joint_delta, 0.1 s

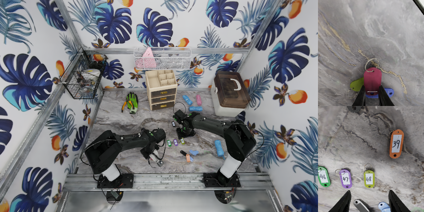R joints 39 101 66 -51 4 27, 259 -108 61, 9 0 -100, 22 -98 2, 56. L joints -52 92 47 -45 0 87, 151 113 25, -1 2 -100, -65 76 2, 21. Camera -131 62 892, 62 -1 -79, -1 -100 0

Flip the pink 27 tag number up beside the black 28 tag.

R499471475531488477501 L617461582439682518493
